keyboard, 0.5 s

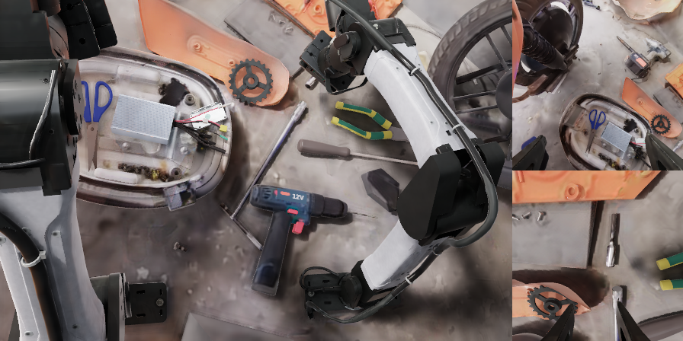R 290 782 389, 0 97 26, 82 14 -55, 37. L -131 459 264, -20 70 68, 93 -7 35, 91. Camera 884, 21 95 22, 98 -21 0

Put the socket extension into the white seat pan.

R> d10 f7 w6 e4 j1 x1
